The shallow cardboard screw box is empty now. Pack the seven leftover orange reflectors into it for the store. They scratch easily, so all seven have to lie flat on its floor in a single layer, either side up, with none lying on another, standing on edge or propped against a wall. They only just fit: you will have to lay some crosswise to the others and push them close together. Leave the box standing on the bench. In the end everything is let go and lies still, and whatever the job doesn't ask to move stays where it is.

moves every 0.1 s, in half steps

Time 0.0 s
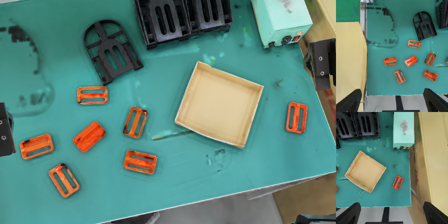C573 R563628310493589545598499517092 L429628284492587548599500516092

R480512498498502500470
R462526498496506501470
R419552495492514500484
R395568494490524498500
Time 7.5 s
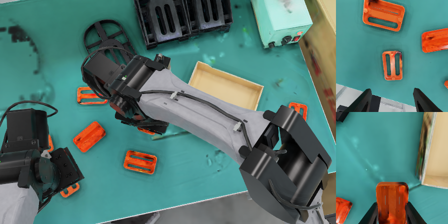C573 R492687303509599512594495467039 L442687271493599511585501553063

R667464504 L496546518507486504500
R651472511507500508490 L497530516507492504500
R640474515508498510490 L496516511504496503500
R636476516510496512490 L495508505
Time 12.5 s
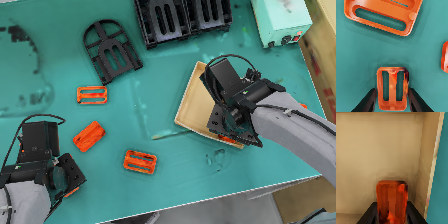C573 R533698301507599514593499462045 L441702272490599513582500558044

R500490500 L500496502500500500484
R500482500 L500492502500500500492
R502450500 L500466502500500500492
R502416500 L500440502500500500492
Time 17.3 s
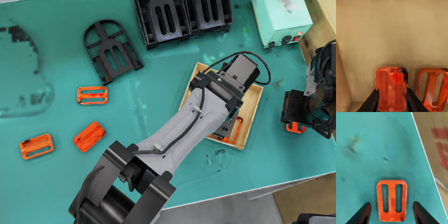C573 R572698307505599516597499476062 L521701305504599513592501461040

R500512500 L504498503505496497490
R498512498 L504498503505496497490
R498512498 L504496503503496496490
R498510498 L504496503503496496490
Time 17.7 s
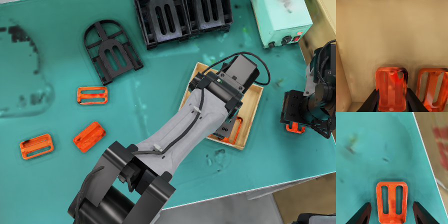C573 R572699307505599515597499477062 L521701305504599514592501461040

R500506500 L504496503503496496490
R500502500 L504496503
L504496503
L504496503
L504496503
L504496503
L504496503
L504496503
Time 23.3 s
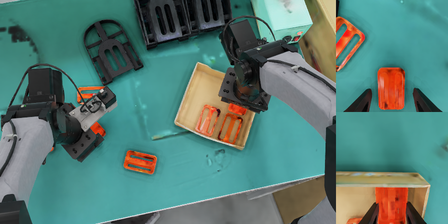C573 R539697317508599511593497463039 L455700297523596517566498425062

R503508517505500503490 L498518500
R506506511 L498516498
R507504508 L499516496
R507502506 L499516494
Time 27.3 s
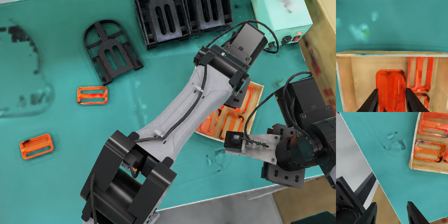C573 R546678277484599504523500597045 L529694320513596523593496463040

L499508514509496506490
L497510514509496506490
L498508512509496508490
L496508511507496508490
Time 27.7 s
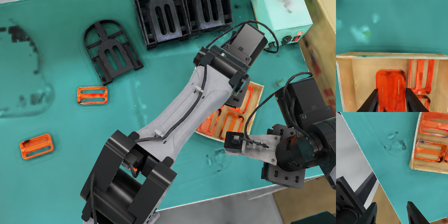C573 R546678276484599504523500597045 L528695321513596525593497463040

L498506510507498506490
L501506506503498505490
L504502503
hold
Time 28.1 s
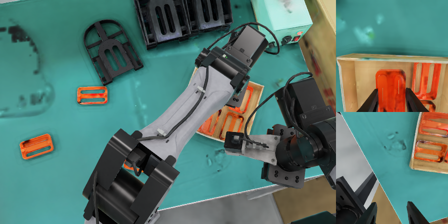C573 R546678276484599504523500597045 L528696322510596526593500464040

L504496501
L504492503
L502492502
L502490502
L502492502
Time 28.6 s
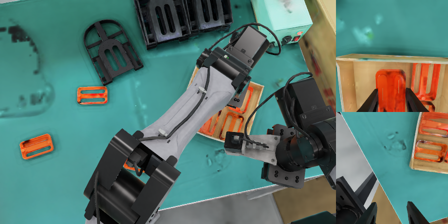C573 R546678276484599504523500597045 L528696322510596527593500464040

L500494502
hold
L497502495
L497502495
L498502500
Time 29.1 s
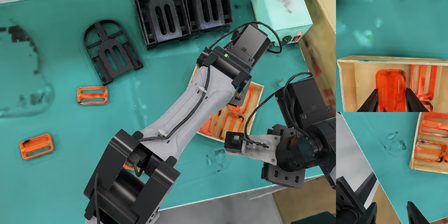C573 R546678276484599504523500597045 L529695322510596527593500464040

L499502506
L501502516
L501506523
L501514516
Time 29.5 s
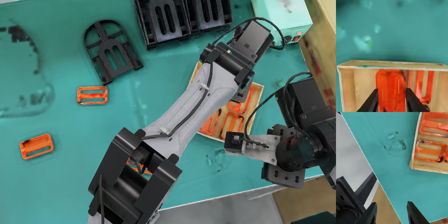C573 R546678276484599504523500597045 L530695324510596528593500464040

L498522510
L494530507
L494534507
L494530507
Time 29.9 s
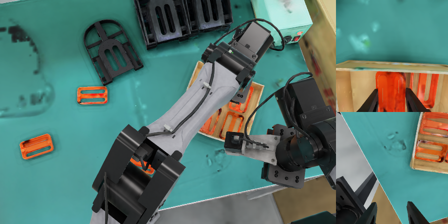C573 R546678276484599504523500597045 L530697324509596526593501464040

L495530505
L493526505
L495520505
L494516507
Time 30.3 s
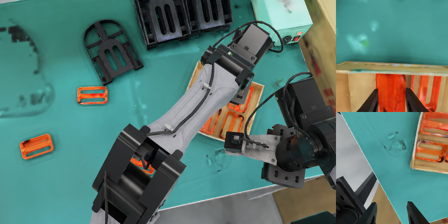C573 R546678276484599504523500597045 L530699324510596526593501464040

L495516505
L493518505
L493518505
L493514505
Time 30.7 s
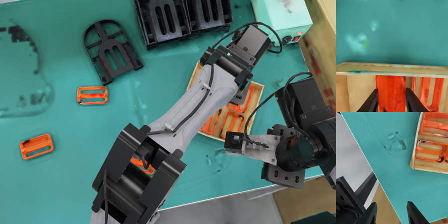C573 R546678276484599504523500597045 L530700325510596527594500465040

L495510503
L498506502
hold
hold
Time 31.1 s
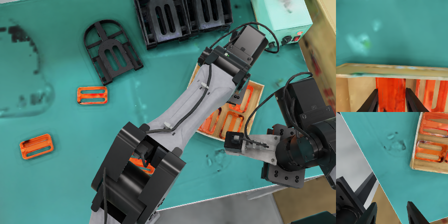C573 R546678276484599504523499597045 L529701325509596527593501465040

hold
hold
L502500500500502500514
L502498500500502500506
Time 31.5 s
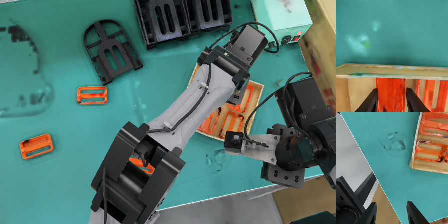C573 R546678276484599504523499597045 L529701325510596527593501464046

L500486500
L500472498
L498436498
L498398498500504500500
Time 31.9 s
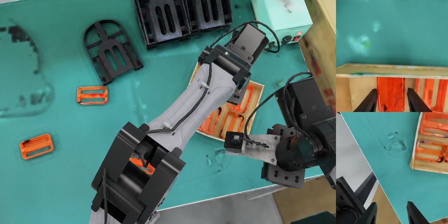C573 R546678276484599504523499597045 L529699326510596527593501463046

L493390494500530498500
L481402486500556500500
L465434470495592503500
L460438465498618500500
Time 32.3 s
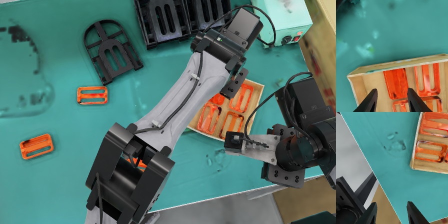C573 R546678276484599504523499597045 L526693326515596522580501440046

L465440462501636496500
L470444457501646494500
L477446454502652492500
L482448451500656492500
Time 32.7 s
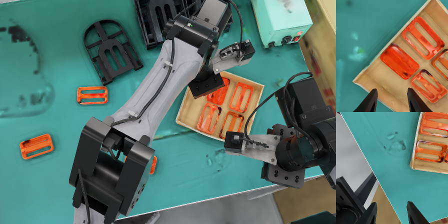C573 R546678276484599504523499597045 L519690324525597507526500403046

L487466456500640490500
L484504450493624494500
L483544443485588501500
L492558451486556499500
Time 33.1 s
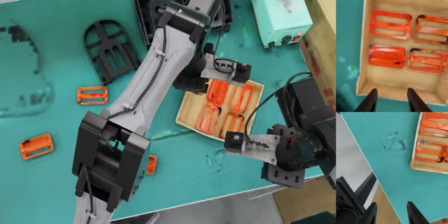C573 R546678276484599504523499597045 L517691323527596496475503403046

L498552461488530498500
L502548470491516496500
L509530486495508493500
L510520490497506493500
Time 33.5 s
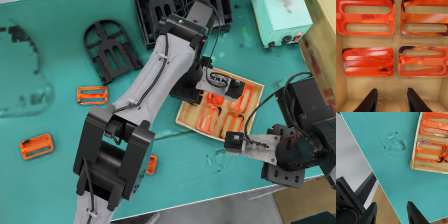C573 R546678276484599504523499597045 L515700320525596490463500407046

L510508490495504493500
L507504485495502497500
L503502484492500498500
L502502482492500498500
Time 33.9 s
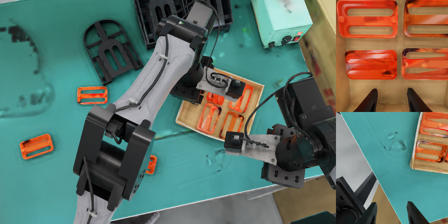C573 R546678276484599504523499597045 L516701320527596491462501407046

L502502482492500498500
L502502482492500500500
L499500484494500501500
L499498485494500501500
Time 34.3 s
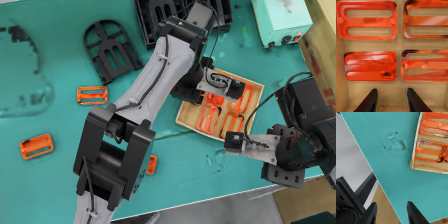C573 R546678276484599504523499597045 L516701320528596490462501407045

L499498485494500501500
L499498487
L499498487
L500498492
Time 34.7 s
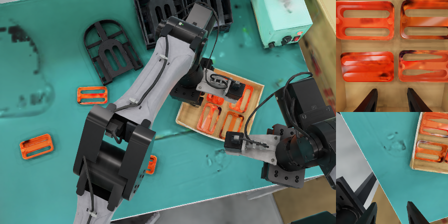C573 R546678276484599504523499597045 L516702319527595488462500407045

L500498492
L501496494
L500498498
hold
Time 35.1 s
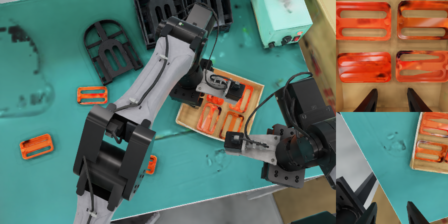C573 R546678276484599504523499597045 L516702318527595487462498407045

hold
hold
hold
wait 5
L506498499502500500525
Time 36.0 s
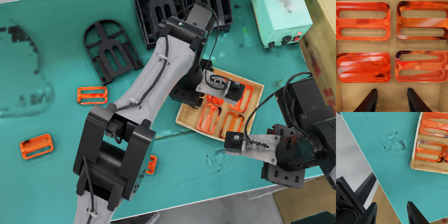C573 R546678276484599504523499597045 L516702318527595487462498407051

L511498496502500500525
L524498495502500500514
L533496490
L544496487
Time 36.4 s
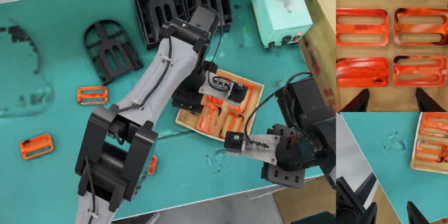C573 R546678276484599504523499597045 L518702316527595486462497408070

L546496487
L540496492
L533496499504496499500
L525496505506496499500
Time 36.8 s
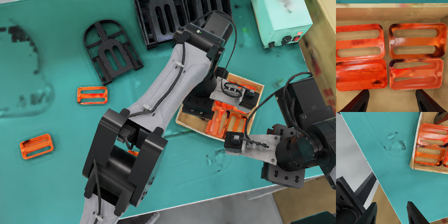C573 R546678276484599504523499597045 L523702313526595485462496408070

L523496507506496499500
L520496510507496497500
L518496512507498497500
L516496513507498497500
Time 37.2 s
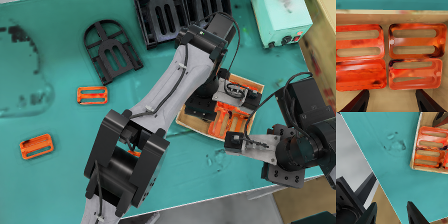C573 R546678276484599504523499597045 L524701312526595484463495407070

L514496513509500498500
L514498513507500497500
L514498513507500497500
L514498513507500497500
L510500512506500499500
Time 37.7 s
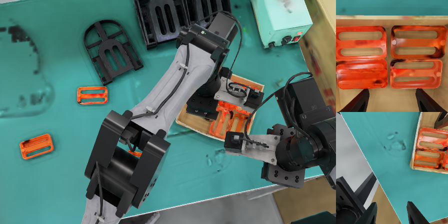C573 R546678276484599504523499597045 L525701313527595486463496407070

L506502509
L502504509
L503504507
L503504507
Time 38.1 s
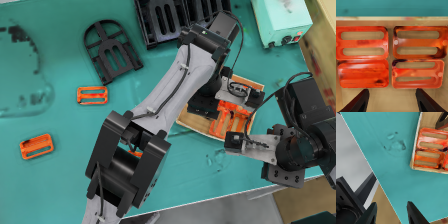C573 R546678276484599504523499597045 L525701313526596487463497407070

L501504504
L502504502
hold
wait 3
R500500500500500500517 L498498502
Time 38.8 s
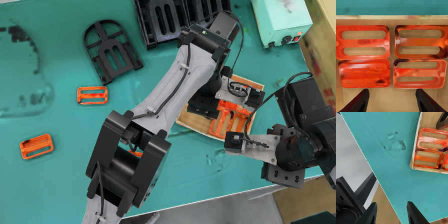C573 R546678276484599504523499597048 L525701314526596487463498407070

R500500500500500500517 L493492503
R500500500500500500510 L489462504
L487432505
L470408498500496500500
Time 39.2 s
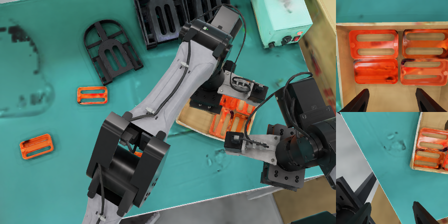C573 R546678276484599504523499597062 L527696317529595491463503407070

L447398479493494503500
L399422454488486508500
L359420452494476507500
L324424451499468506500
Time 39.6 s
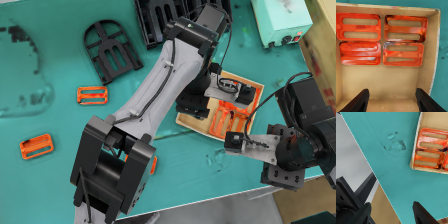C573 R546678276484599504523499597062 L518693312525596486467495406070

L321434467509466504500
L328450472511466504500
L333466469511468504500
R485500501 L334470465509470506500
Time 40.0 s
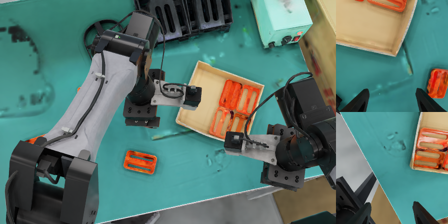C573 R546678276484599504523499597062 L488689305525597492490494401070

R473502503 L332470463509470506500
R429506508 L332468461509472508500
R389508512 L334470455509474508500
R355508521500508500500 L335474449506476509500
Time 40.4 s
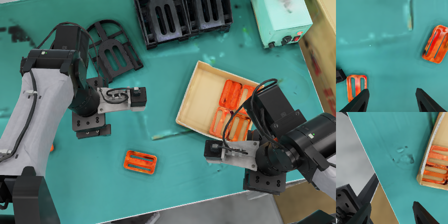C573 R535680274486599500515502599062 L462688302523597498511496401070

R340502534504516503500 L336476445504478509500
R329498544509522506500 L337478441504480509500
R325496543511522508500 L339478440502480509500
R322498539509520508500 L367488442500486508500
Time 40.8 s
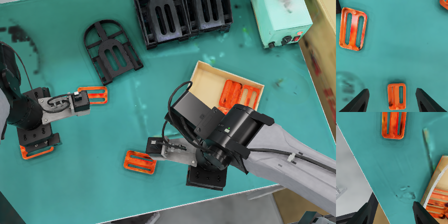C573 R510682276488599500516502599062 L435688297520598504529498404070

R323502537507518508500 L395496447500490508500
R344510531507516506500 L442510457
R368518526505514505500 L473524464
R417530517504512503500 L490526469498506502500
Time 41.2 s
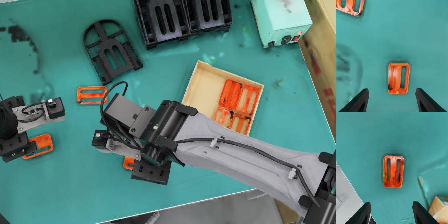C573 R487685280486599502520501598062 L425691294517598506533500406070

R450538514504510503500 L495520474496506499500
R475534513504508503500 L493510476
R480532510504506503500 L495506474
R487530505 L496502471494502499500
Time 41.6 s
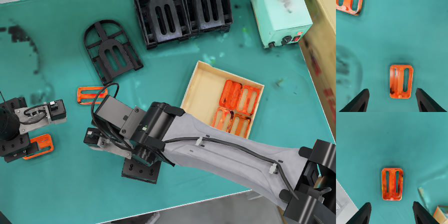C573 R483688281484599503523500597062 L425693295516598507532501405070

R493528503 L496500469494502499500
R496524501 L497500467494502499500
R496520501 L499500467492502498500
R496520499 L497496473494502499500
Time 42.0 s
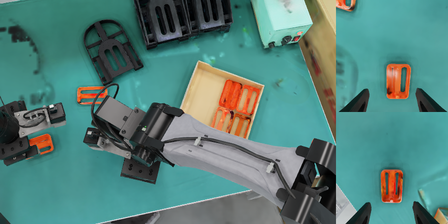C573 R483689281484599504523500597062 L425694293517598506532500405070

R496520499 L500492482
R498518500 L504490482
R498510500 L505490487
R498504500 L504490493
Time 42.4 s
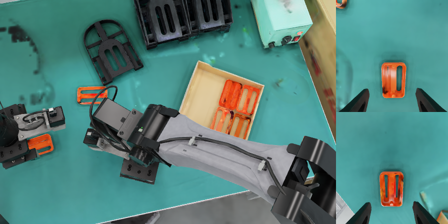C573 R483691281485599504524500597062 L424694291518598503531498405070

L500490498
L500492500
hold
hold
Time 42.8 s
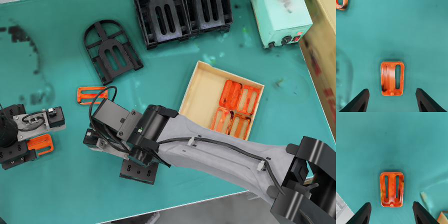C573 R482691281485599504524500597062 L425693290517598503531498405070

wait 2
R500506500
R500512500
R498524500
R498536500
R496540499
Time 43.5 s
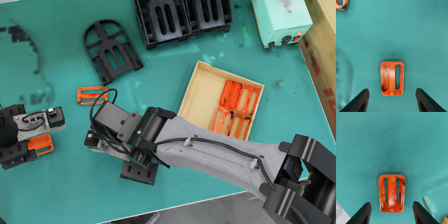C573 R482695281486599503524500597062 L425693290517598503531498405070

R496536501
R495524503
R495516503
R495508503
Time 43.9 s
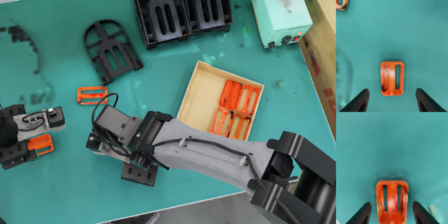C573 R482699281486599504524500597062 L425693290517598503531498405070

R498504502
hold
hold
hold
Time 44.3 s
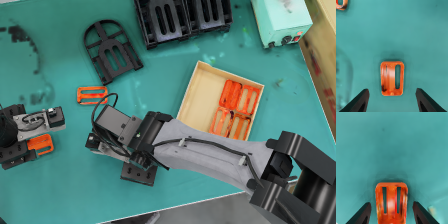C573 R482699281485599504524500597062 L425693290517598503531498405070

R502502498500500500469
R502502498500500500469
R502498500500500500484
R500494500500500500493
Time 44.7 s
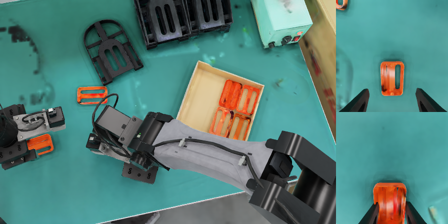C573 R482700281485599504524500597039 L425693290517598503531498405070

R500472500500500500493
R500448500500500500493
R503414507
R507380516
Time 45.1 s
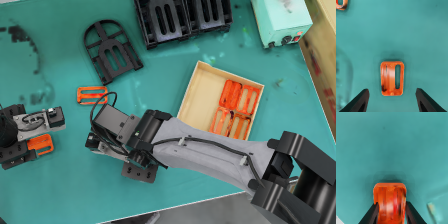C573 R482697281487599503524500597039 L425693290517598503531498405070

R535384546501504504490
R569400572501506504490
R606434598500508502490
R618458608500506500490
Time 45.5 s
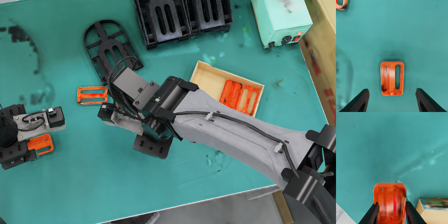C573 R492687295487599506532499595039 L425693290517598503531498405070

R616468608500500502490
R613470605499496504490
R609472602499496506490
R601472605498494508490
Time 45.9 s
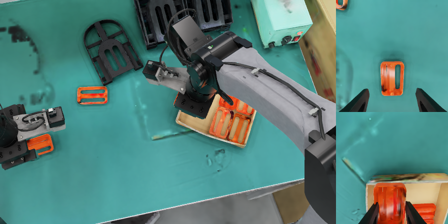C573 R512686314489599508539497592039 L425693290517598503531498405070

R579488590498492508490
R561506570496490507490
R532522533494488507490
R507526516496488509490
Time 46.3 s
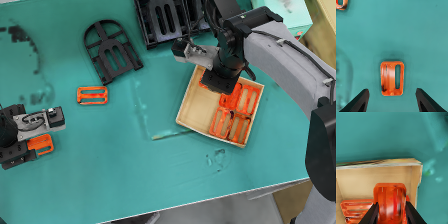C573 R524689325491599507541497591039 L425693290517598503531498405070

R490518510500490510490
R487516505500492510490
R490512500498494510490
R492506498496494509490
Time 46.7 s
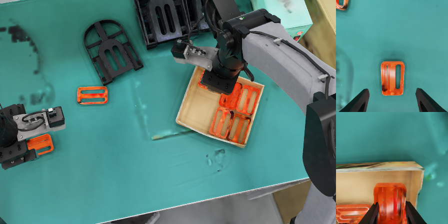C573 R524692326490599507539497592039 L425693290517598504531498405070

R493502496496494509490
R491500496496494509490
R491498496496494509490
R491500496496496509490
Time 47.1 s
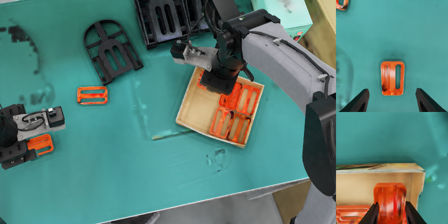C573 R523692326488599507538498593039 L425693291517598504531498405070

R493500496496496507490
R496500497
hold
hold
